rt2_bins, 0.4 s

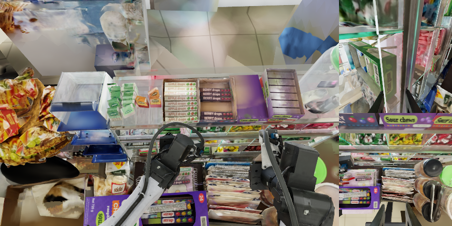R 276 -258 460, 50 0 -87, 0 -100 0, 26. L 417 -14 296, 72 -1 -70, -70 0 -72, 28. Camera 140 -11 1132, 41 -1 -91, -3 -100 -1

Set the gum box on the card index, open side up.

0 128 128 128 128 128 128 181 129 126 128 128 128 128 180
